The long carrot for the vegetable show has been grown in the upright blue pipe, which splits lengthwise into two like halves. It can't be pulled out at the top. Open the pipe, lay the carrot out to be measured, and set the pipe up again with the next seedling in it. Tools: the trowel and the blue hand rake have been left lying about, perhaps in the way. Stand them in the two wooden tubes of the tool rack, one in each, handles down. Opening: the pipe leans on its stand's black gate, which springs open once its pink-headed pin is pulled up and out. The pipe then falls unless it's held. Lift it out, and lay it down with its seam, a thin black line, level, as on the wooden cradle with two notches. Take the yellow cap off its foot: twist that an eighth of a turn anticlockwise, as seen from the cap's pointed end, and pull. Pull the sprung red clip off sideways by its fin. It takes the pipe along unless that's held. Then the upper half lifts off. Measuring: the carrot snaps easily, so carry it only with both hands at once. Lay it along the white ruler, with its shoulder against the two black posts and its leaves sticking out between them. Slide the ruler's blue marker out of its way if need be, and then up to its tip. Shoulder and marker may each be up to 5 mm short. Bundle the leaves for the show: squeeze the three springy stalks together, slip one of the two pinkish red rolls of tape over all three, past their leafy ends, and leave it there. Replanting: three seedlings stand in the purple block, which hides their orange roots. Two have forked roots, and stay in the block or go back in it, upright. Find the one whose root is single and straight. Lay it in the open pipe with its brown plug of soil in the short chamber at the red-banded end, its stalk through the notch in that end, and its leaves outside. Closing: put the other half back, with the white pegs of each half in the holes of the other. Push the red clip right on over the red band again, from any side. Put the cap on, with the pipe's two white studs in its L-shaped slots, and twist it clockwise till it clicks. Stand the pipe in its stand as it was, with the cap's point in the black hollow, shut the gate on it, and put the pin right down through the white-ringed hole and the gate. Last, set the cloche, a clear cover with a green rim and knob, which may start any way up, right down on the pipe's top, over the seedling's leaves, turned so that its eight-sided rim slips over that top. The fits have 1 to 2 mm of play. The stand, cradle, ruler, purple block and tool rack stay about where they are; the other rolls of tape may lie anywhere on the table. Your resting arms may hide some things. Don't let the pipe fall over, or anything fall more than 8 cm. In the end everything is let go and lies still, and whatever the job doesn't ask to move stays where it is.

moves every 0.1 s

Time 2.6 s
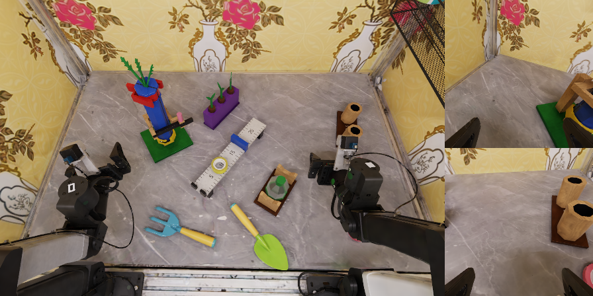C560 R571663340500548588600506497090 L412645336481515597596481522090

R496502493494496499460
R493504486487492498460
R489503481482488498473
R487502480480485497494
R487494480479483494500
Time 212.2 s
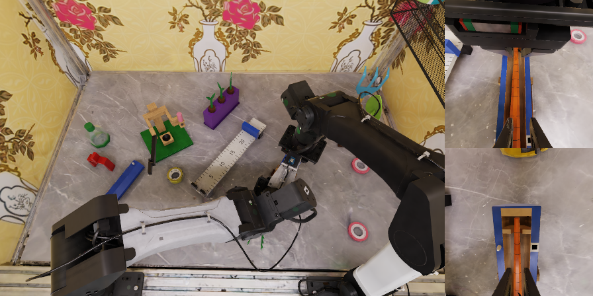C560 R545657335502599511584504446012 L534651313541567562586495449017

R500499502 L494507501499501503500
R500499502 L494507501499501503500
R500499502 L494507501499501503500
R500499502 L494507501499501503500
R499499502 L494507501499501503500
R500499502 L495506501499501503500
R500499502 L496506499
L497505498
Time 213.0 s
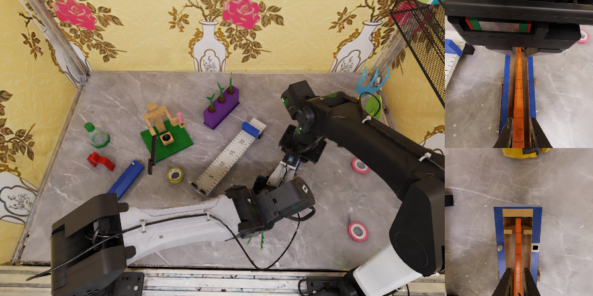C560 R545657335502599512584505446012 L533652314540567562586496449017

L498505497
L498504498
L498504498
L498504498
L498504498
L498504498
L498504498
L498504498
L498503498
L499502499
hold
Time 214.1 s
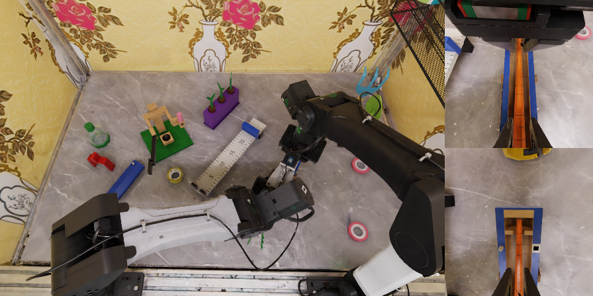C560 R545656336502599512584505446012 L533653314539569561586497448017

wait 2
R500503500498501500500 L499503501
R500505501 L499505502500500501500
R500508500497501499500 L499508502
R499510500496500499500 L500509501500500502500
R499511500496500499500 L501507500
R499514500495500498500 L502506501
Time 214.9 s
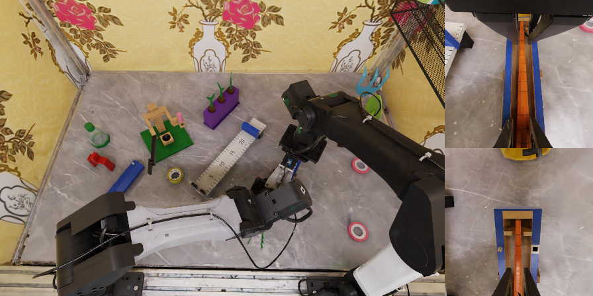C560 R545657336502599512584505446012 L532656314537570560586499448017

R499516500494500498500 L503505501500500500500
R499516500494500498500 L502506501
R499512500495500499500 L502504501
R499508501497500499500 L501501501
R499507501
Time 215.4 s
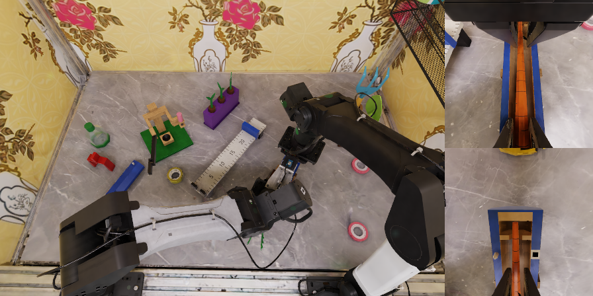C560 R546659335503600509584503446012 L532658314537571560585499448017

R499507501
R499507501
R499507501
R499507501
R499506501
R499504501
hold
R499499501
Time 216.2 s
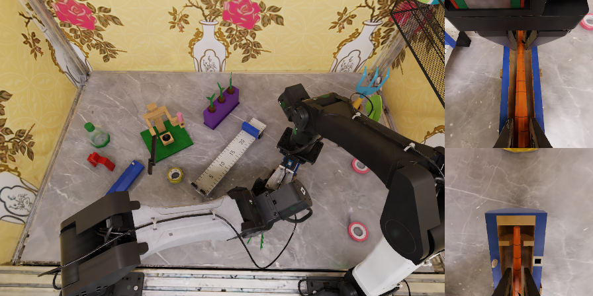C560 R545661336503600507584501446012 L532658314537571560585499448017

hold
hold
hold
R500499500500500500495 L500500500500500500495
R500500500500500500495 L500500500500500500495
L500500500500500500494
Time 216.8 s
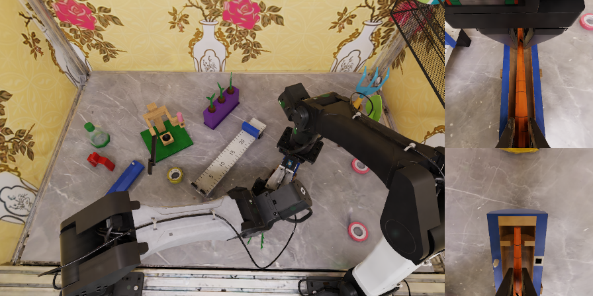C560 R545661336503600508584501446008 L532658314537571560585499448014

L501499500500500500495
hold
hold
L500500500500500500507
hold
hold
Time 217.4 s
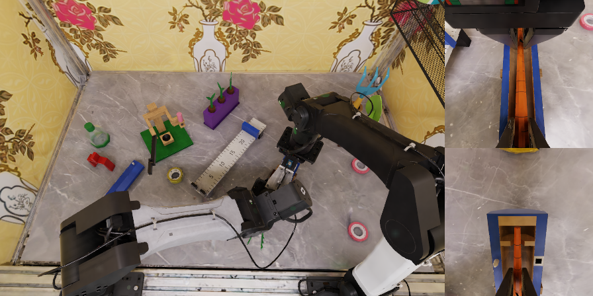C560 R545661336503600507584501446008 L532658314537571560585499448014

hold
R502495495497501499500 L497498499499500503500
R503491490495501498500 L493497497498500505500
R503486490496500499500 L493491498498500505500
R504483490496500499500 L494487497498500504500
R502480495499500500500 L497480498499500502500
R499476499501500501500 L500473500500500499500
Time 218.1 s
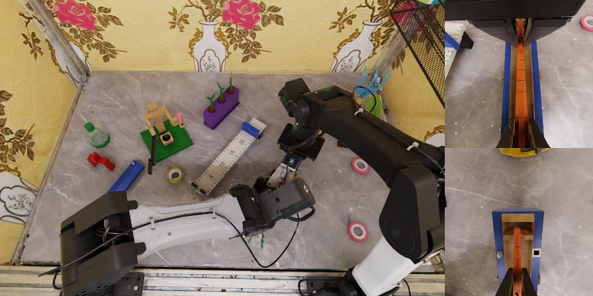C560 R545658336504600506584500446008 L533656314536571560586500448014

R499481499 L500476499
R500486497 L499480498
R500491496 L499483496
R500492496 L499485496
R500492496 L499484496
R500492496 L499484496
R500492496 L499484496
R500492496 L499484496
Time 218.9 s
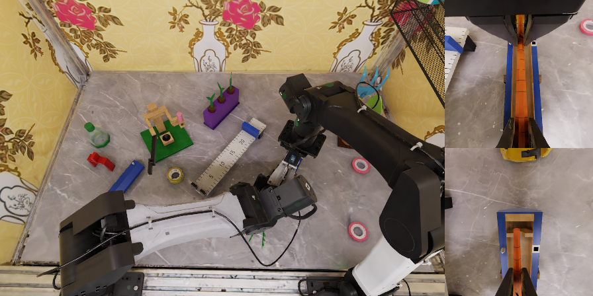C560 R545655337504600507584500446008 L533654315535571561586501449014

R500492496 L499484496
R500493496 L500485497
R501494498 L501487498
R502497499 L502491499
L502494500
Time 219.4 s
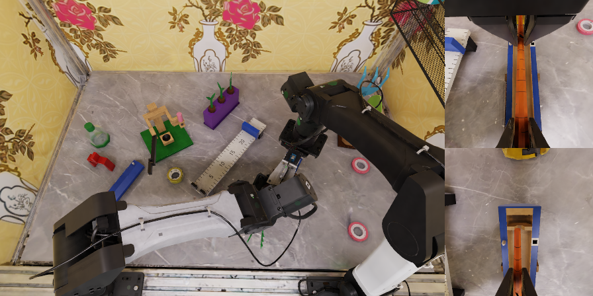C560 R545653336502600507584502446008 L532651314536572560585501448014

L502494500
L502494500
L502494500
L502494500
L502495500
L502495500
L502495500
L502495500
L502495500
L502495500
L502496501
R501502500 L502496501
R501502500 L502496501
R499499497498501498500 L503492501500501496500
R497496493496501497500 L503487501499503493500
R490496497496502498500 L497487503500504493500
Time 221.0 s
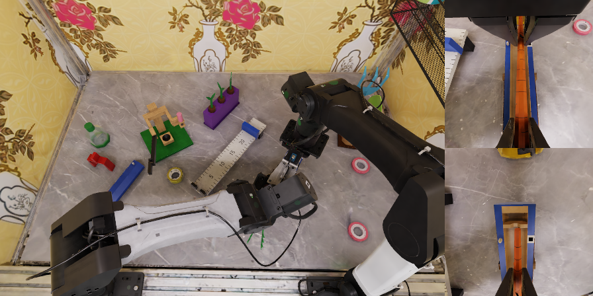C560 R545652335504600506583500445008 L532650313538572558584498446014

R481498502497501499500 L489488508501503494500
R475503506498502500500 L483493511501503495500
R474508507497502501500 L482498512501503496500
R475511507496502501500 L483500512501503497500
R475511508496503501500 L483500512502503497500
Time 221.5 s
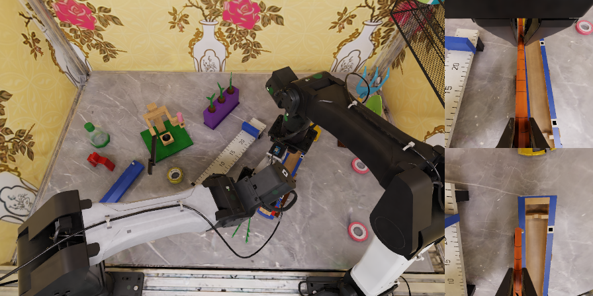C560 R538650338504600507582500443008 L524648316541572556583496444014

R474511508496503501500 L483501512502503497500
R473513506496503501500 L482502511502503497500
R474514505496503501500 L482503511502504497500
R475514505496503501500 L482503511502504497500
R475514505496503501500 L482504511502504497500
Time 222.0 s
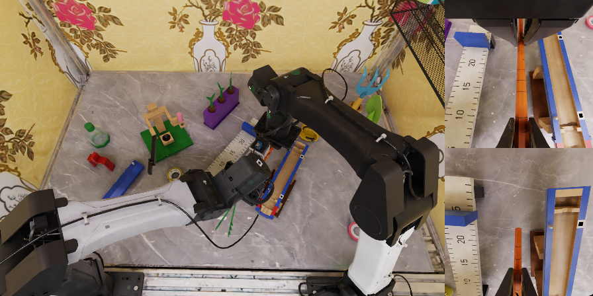C560 R529651341504600506581501441008 L515649320542572555582496442014

R475514505496503501500 L482503511503504497500
R475515504495503500500 L482504510502504498500
R475515504495503500500 L482504511502504498500
R475516504495503500500 L482505510502504498500
R476516502495503500500 L482506509502504498500
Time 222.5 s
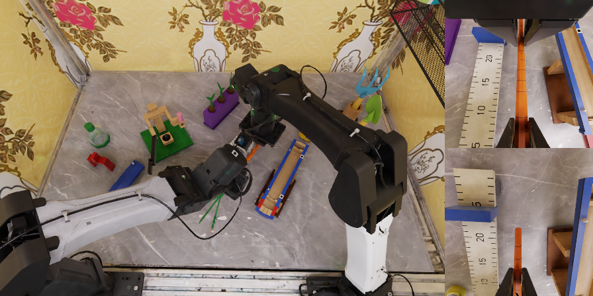C560 R521653344504600506580501439008 L506651323543572554580496441014

R476516502495503500500 L482505509502504498500
R476516502495503500500 L482505509502505498500
R476517502495503500500 L481506510503505499500
R475518502495503500500 L480506510503504499500
R475518506497503501500 L483507509503504499500
